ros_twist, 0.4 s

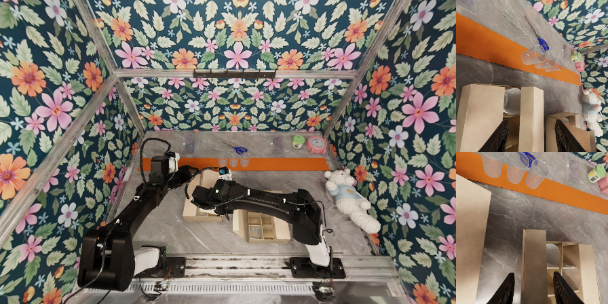R 247 8 161, 63 -29 -72, 2 -92 39, 41. L 339 195 163, 62 -56 -55, 1 -70 72, 49. Camera -125 41 883, 63 0 -78, 0 -100 0

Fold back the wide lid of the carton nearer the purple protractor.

right_twist: {linear: {x: -0.007, y: 0.044, z: 0.098}, angular: {x: 0.41, y: 0.28, z: 0.77}}
right_gripper: {position: 0.023}
left_twist: {linear: {x: 0.000, y: 0.000, z: 0.000}, angular: {x: 0.00, y: 0.00, z: 0.00}}
left_gripper: {position: 0.048}
